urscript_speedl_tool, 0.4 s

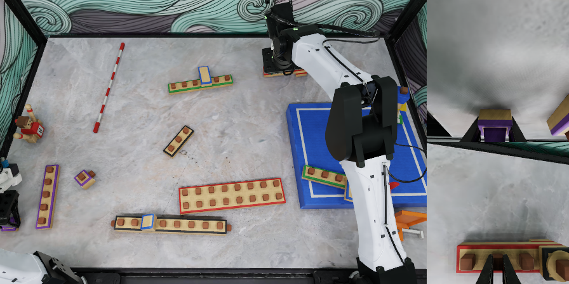R 194 677 600, 13 85 50, 99 -16 2, 13. L -477 701 145, 2 96 -26, 100 0 6, 30. Camera 717, 0 89 45, 100 0 0

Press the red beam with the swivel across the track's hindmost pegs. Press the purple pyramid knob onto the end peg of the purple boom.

speedl(in_tool([0.000, 0.000, 0.000, 0.00, 0.01, 0.00]), a=5) # right
rq_move(255) # right
speedl(in_tool([-0.010, 0.003, -0.038, 0.00, 0.00, 0.00]), a=5) # left
rq_move(207) # left
